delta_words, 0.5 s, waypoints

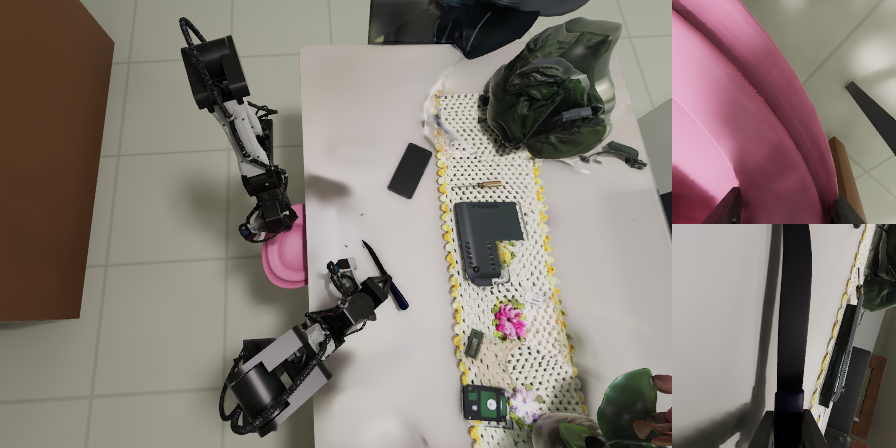R 129 873 75, 67 48 56, 35 -87 34, 17. L -157 949 251, 7 98 -18, -68 18 71, 51. Camera 897, 0 97 25, 100 0 0

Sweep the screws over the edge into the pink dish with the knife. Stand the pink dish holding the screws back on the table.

R left 51 down 9 near 33 tipnear 3 cw 12 close 17 L right 0 tipaway 0 close 38
